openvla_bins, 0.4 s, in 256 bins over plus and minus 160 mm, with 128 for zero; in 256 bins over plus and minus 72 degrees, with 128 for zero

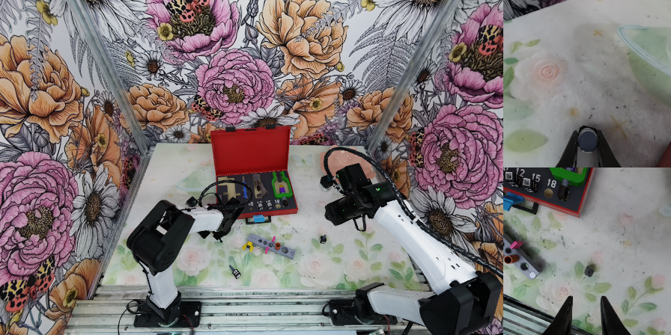R 264 156 785, -16 37 92, 91 -32 28, 28. L -208 205 929, -62 5 78, 60 -60 52, 17. Camera 881, 1 -65 -76

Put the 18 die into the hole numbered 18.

91 99 135 150 101 115 109 136 124 106 113 138 119 0
